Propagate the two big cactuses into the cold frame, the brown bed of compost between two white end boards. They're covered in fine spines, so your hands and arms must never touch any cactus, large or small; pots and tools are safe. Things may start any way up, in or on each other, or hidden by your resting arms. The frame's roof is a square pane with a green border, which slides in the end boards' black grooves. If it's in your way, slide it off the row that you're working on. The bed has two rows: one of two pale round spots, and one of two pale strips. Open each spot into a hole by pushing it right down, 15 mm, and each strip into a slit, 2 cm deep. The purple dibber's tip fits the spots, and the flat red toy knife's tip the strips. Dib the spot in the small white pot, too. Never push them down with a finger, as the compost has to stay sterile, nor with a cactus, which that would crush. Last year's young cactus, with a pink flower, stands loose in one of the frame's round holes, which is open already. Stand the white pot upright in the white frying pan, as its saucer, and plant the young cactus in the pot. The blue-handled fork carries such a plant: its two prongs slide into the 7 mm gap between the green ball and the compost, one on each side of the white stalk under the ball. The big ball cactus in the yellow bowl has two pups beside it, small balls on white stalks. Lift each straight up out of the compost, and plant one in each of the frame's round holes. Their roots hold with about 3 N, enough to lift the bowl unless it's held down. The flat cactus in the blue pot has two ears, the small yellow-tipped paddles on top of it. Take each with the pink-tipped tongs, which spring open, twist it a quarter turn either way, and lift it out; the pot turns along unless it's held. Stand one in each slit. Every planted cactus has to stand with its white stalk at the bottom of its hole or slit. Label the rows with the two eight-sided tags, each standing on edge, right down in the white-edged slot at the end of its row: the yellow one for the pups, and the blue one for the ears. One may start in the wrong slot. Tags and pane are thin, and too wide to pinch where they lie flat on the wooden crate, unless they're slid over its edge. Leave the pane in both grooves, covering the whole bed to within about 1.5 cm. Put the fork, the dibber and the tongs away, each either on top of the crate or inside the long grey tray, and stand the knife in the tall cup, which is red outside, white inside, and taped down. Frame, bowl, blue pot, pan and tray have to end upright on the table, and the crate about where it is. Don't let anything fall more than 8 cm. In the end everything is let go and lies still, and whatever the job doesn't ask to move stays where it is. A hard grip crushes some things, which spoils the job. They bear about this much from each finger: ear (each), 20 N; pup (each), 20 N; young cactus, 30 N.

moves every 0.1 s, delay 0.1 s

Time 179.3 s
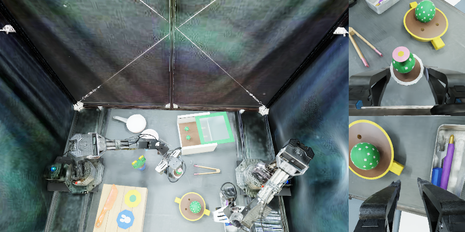C564 R554779258476595520597522514023 L508784303550571451570501572053

R462483508493494513500 L497478527
R465485509494495512500 L497479525500498499490
R464488509494495513500 L496480526500497499490
R461489509493495514500 L495479528500497498490
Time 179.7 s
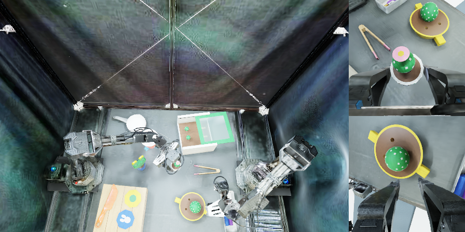C564 R542773261461591510591537517026 L505778310551571452568501573053

R464490508494495513500 L496481526501498498490
R463494509494495513500 L493481528501497498490
R460495508493494514500 L491481528501498498490
R465497508495495512500 L492484526500498498490
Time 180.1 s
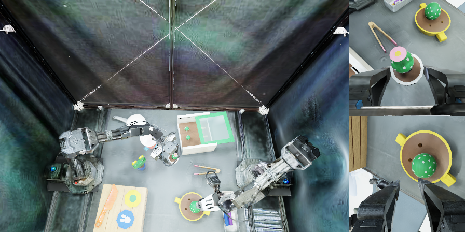C564 R530770264446584500583553519026 L502772319552571453566501575053

R464502509495495513506 L489487527500497499490
R461505507494494514506 L487486527501497498490
R465506507495495512500 L489487525501498498490
R465508510494495512500 L485491525501498499490
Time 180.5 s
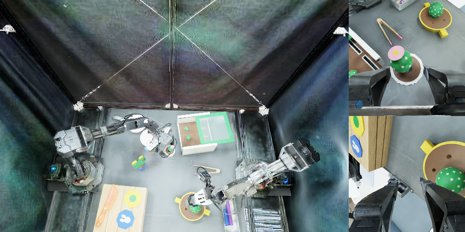C564 R517770267433574490572567519031 L497768327554571455563500577053

R463510508494493514500 L482494526500498500490
R468510508494495512500 L484495523
R468510509494494513500 L482495524500498500490
R466511509493493515500 L479495526500497500490
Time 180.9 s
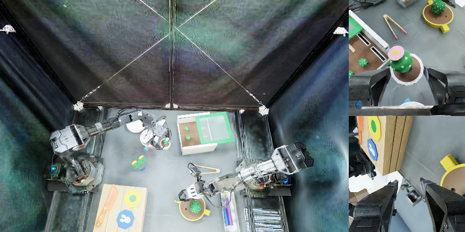C564 R505773270424562481559579518031 L491764335556571457562500579053

R473509508495495512500 L483498521
R472507511494496514505 L482498524500497500490
R468507509493495517505 L478498527
R475504510494497513500 L483499521
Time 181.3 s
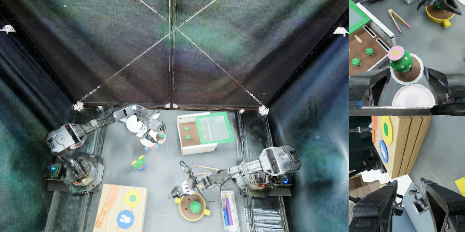C564 R496776272417547471544588516034 L485762343557571459559500581053

R474503511493497514500 L482500524500497500490
R469502509493495518500 L480499526500497499490
R476501508495496514500 L484501520
R478502510494497515500 L481501524499497500490
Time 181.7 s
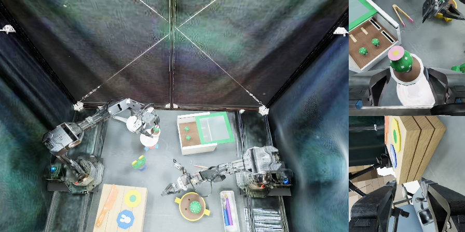C564 R487780276412531464529595511035 L478761351558571461557499582053

R476504508493496518500 L478502525499497500490
R481502506494497514500 L483502520
R485501507495498512500 L481504524500497500490
R486501506496498513500 L479506525500498500490
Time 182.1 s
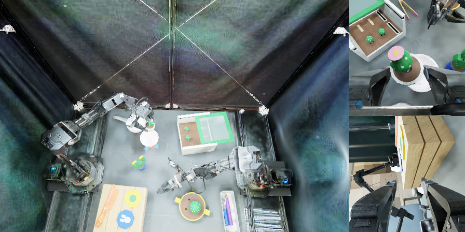C564 R481783278410515459515599505035 L471761359560571463554499584053

R490500504497499510500 L484506520
R494497504498500506500 L481511523499497500490
R496494503499500504500 L479515525499497500490
R496494503500500503500 L483515520
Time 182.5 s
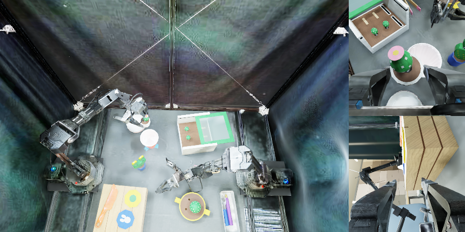C564 R479784278410507457507600502035 L464762365561571465552498585053

R497495503 L482521520498497500490
R496494504 L481527518498498500490
R497495503 L485523514498498500490
R498496501 L485527515498497500490
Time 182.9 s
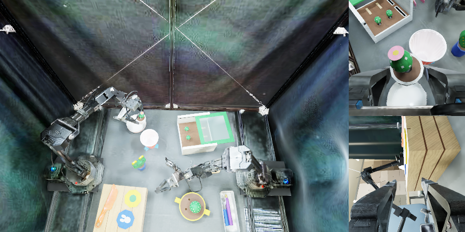C564 R479783279410506457505600501035 L457767372562571467549497587053

R500498501 L485533514498497500490
L489527510497497500490
L489527509498497500490
L491527506
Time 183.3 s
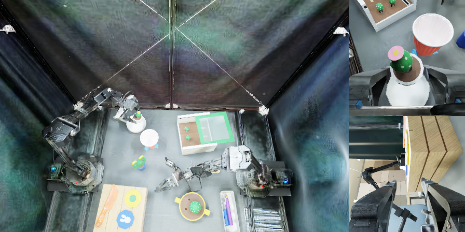C564 R478783279410505457505600501035 L453774376563572469547497588053

L491529505
L493523505498498500490
L494521504497498500490
L495519503
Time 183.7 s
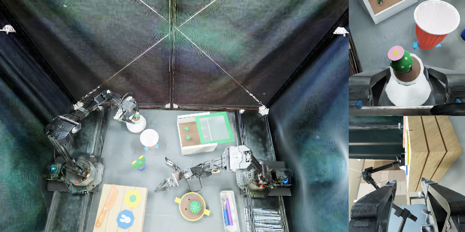C564 R478783279410505457505600501035 L450781378563572470546497589053

L495518502
L495516503
L495515502
L496515502
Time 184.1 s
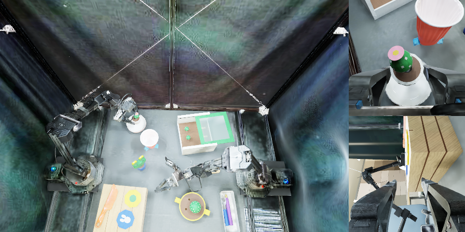C564 R478783279410505457504600502035 L448784378563572470545497589053

L496515503498498500490
L497513501
L498510501
L499509500
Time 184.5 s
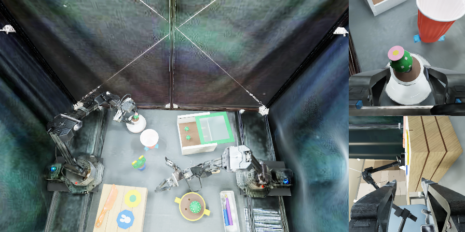C564 R478783279410505457504600502035 L447786379563572471544497590053

L498508500
L499507500
L499507500
L499506499
L499503500
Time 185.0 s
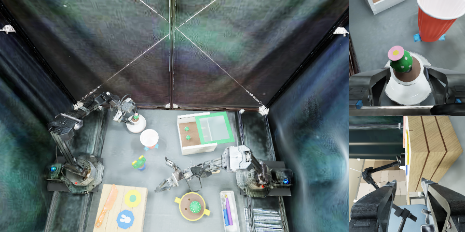C564 R478783279410505457504600502035 L447788379563571470544499590053

hold
hold
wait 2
L500507500
L499513500
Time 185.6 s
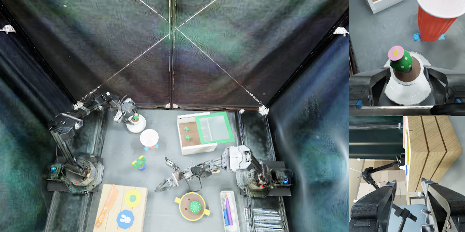C564 R478783279410505457505600502035 L447789379564571470544499590053

L499518499
L499517500
L500513500
L500511500
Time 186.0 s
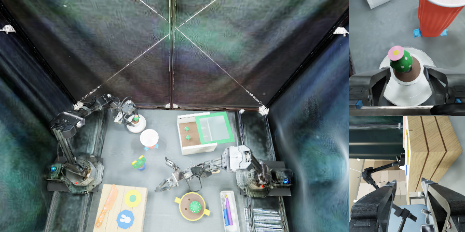C564 R478783279410505457505600502035 L447794379564571470544499590053

L500510500
L499511499
L499508499
L499506500
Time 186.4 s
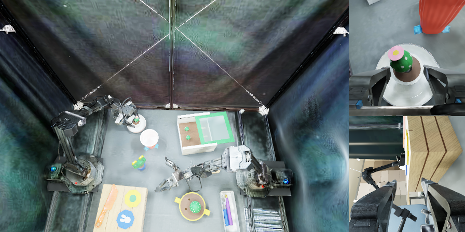C564 R478783279410505457505600502035 L447797379564571470544499590053

L500506500
L500506500
L500505500
L500504500
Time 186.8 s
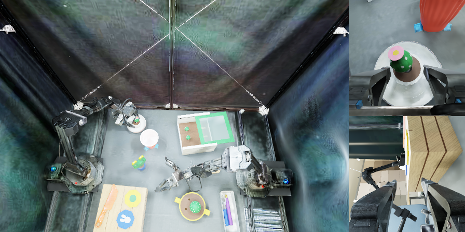C564 R478783279410505457505600502035 L447799379564571470544499590053

L500502499
hold
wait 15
L500500500501501500504
hold
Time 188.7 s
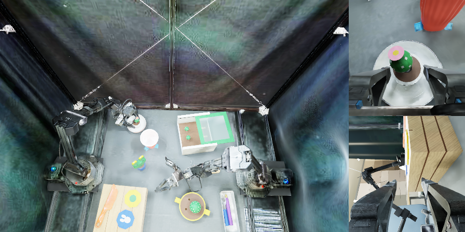C564 R478783279410505457505600502035 L447800379564571470543499590053

L499500501500500500507
hold
L500499500500500500509
hold
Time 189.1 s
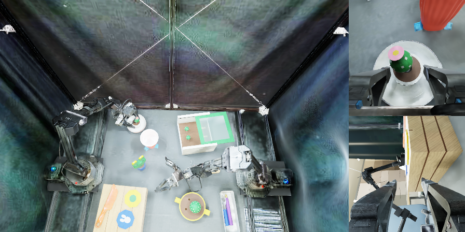C564 R478783279410505457505600502035 L447800379564571470544499590054

L500499500500500500514
hold
L501498501500499500496
L502498501500499500491
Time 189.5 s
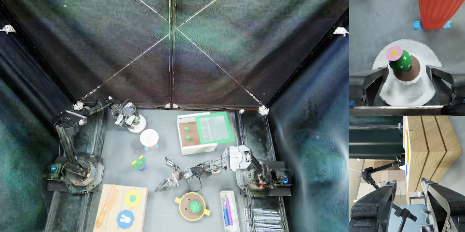C564 R478783279410505457505600502035 L446800379563572470545499590062

L502498501500499499495
L502499500
hold
hold
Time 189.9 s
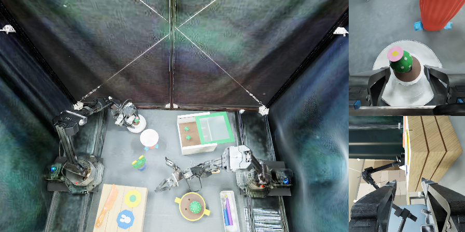C564 R478783279410505457505600502035 L447800379563571470544499590056

hold
R500500500 L500499500500500500508
R499501500 L498499501500500500508
L493495503500500500506
L489489505
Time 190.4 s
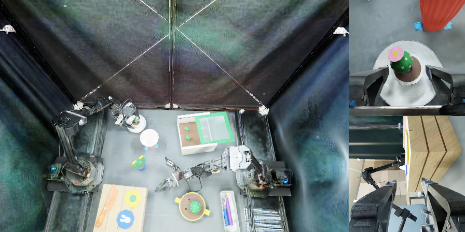C564 R478783279410505457505600502035 L447800379563571470544499590063

L484484508
L482481511
L479477513501499501500
L476475513502498502500
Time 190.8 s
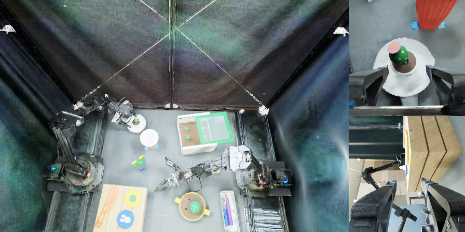C564 R478783279410505457505600502035 L441795380563571469544500590064

L473475502503495505494
L471476492503493509494
L471479484502491510500
L483484474502492510493
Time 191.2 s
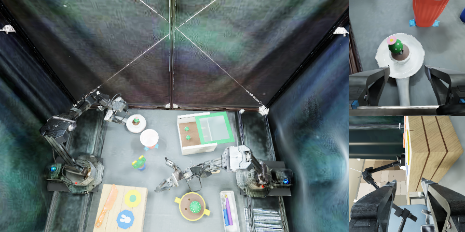C564 R478783279410505457504600502035 L433786379560576475538500592059

L493488467502493510494
L501490462501494511500
L503495473501497507500
L505498473500498506494
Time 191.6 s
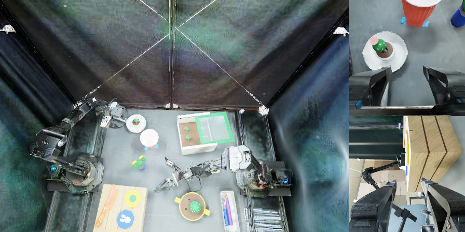C564 R478783279410505457504600502035 L430780368553583482529502596054

L506499469500496507494
L510498462501496508500
L507500472500498506500
L505500473500497505493
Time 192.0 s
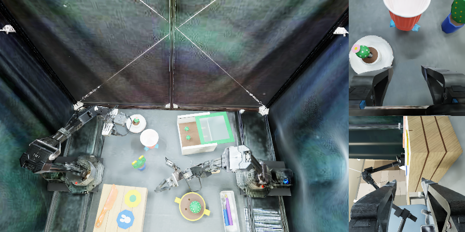C564 R478783279410505457504600502035 L433778357547587485524503597048

L503500470501495506493
L506499462501496507500
L505500473501498505500
L503501473501498505494
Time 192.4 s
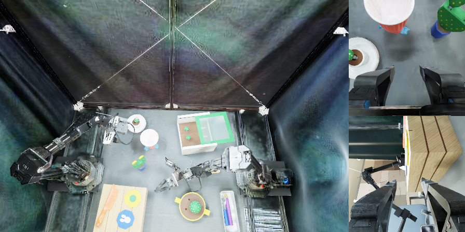C564 R478783279410505457504600502035 L434776345543590489518503598042

L500501470501495505494
L502500462501496505500
L502501473501498504500
L501501474501498504493
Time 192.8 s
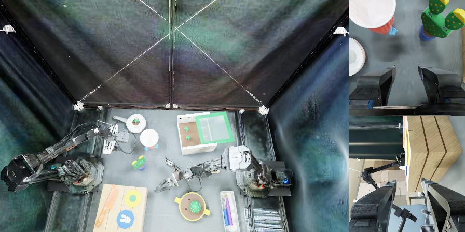C564 R478783279410505457504600502035 L435774334540591493512503599037

L499502470500496504493
L500502463501497504500
L500502474501499504500
L500502474501499503493
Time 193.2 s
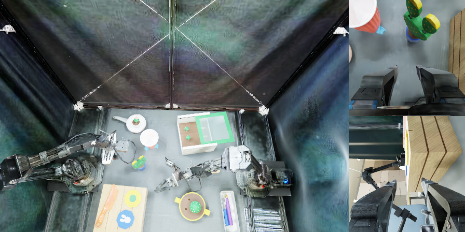C564 R478783279410505457504600502035 L435773322538592495507503600030

L499503471501496503493
L500502462501497503500
L501503474
L502503474501500501493
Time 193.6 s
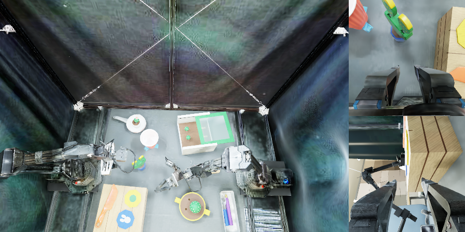C564 R478783279410505457504600502035 L434773310536593496502504600024

L504502472501496501493
L506501462502498500500
L505502473
L509501474503500499500
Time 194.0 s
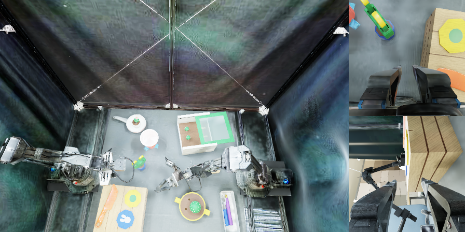C564 R478783279410505457504600502035 L434772299537593497497505600018

L512501472503496499500
L513500461503498498500
L513497471503500498500
L512499471503500497500
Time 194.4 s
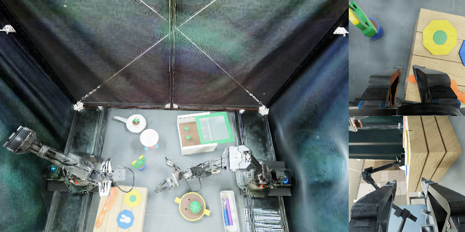C564 R478783279410505457504600502035 L434773288538593499492504600018

L513501472503497496500
L512501467503499496500
L512501471503500496500
L511501479503500497500
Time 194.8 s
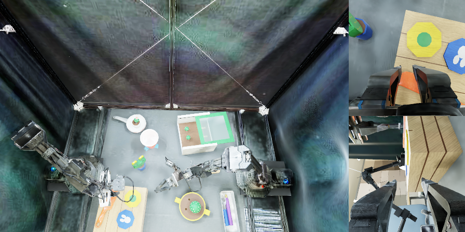C564 R478783279410505457504600502035 L436774279540591502488503599018

L509503484503500498500
L508504486502500498500
L507505487502500498500
L507504488502500497500
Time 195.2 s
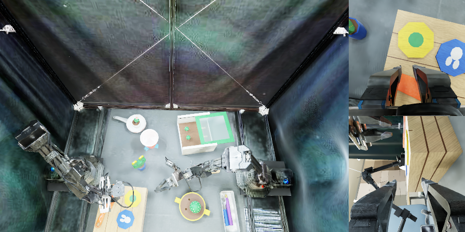C564 R478783279410505457504600502035 L437775274542591503486503599018

L506504489502500498500
L506505490502501498500
L506505490503501498500
L505505491503501498500
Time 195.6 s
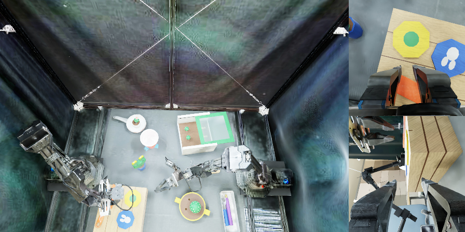C564 R478783279410505457504600502035 L437776272543590504485503599018

L505503493
L505502495
L506501498
L506502498
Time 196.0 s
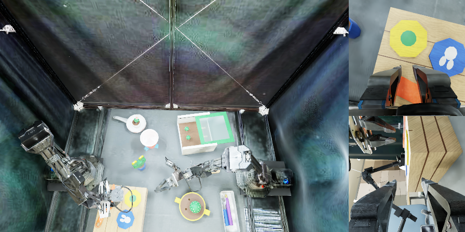C564 R478783279410505457504600502035 L437777270544590504485503599018

L506501497
L505502498
L505500497
L504499497
L502499498
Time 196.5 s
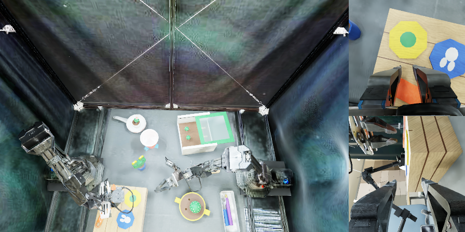C564 R478783279410505457504600502035 L438778270544589506486501599018

hold
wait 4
L500505500
L500509501
L499511501
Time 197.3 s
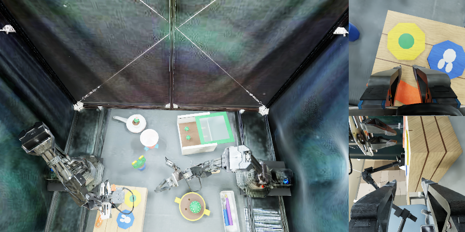C564 R478783279410505457504600502035 L439778269545589505486502599018

L497513504
L496514505
L497514505
L497512505
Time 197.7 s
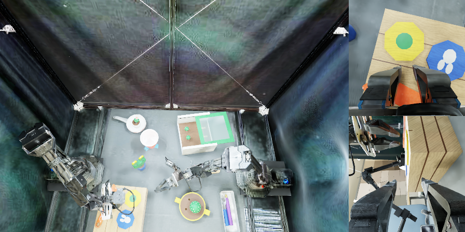C564 R478783279410505457504600502035 L439780268546589504486502599018

L496511505
L496510506
L497510506
L497508505
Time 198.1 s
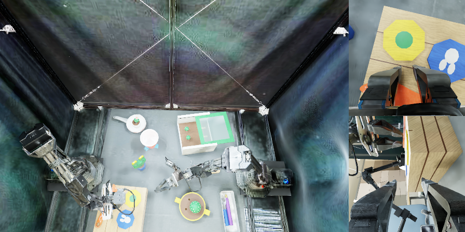C564 R478783279410505457504600502035 L439782268546589504486502599018

L497507505
L496506505
L496505505
L496505505
L496505506
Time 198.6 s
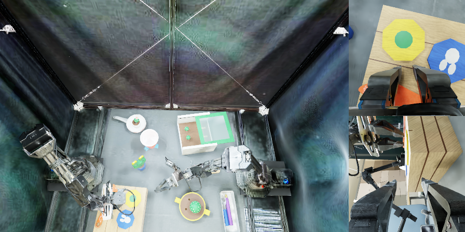C564 R478783279410505457504600502035 L439783268546589504486502599018

L497504505
L498502503
L499501502
hold
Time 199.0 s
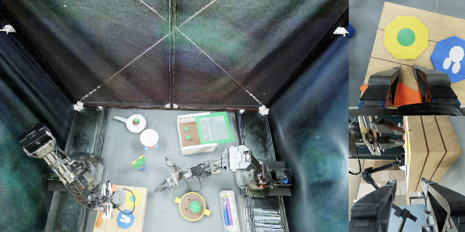C564 R478783279410505457504600502035 L438784269545589505486501599018

hold
L503500501
L506500502
L512500502
L518500503
L521500502
L522500501
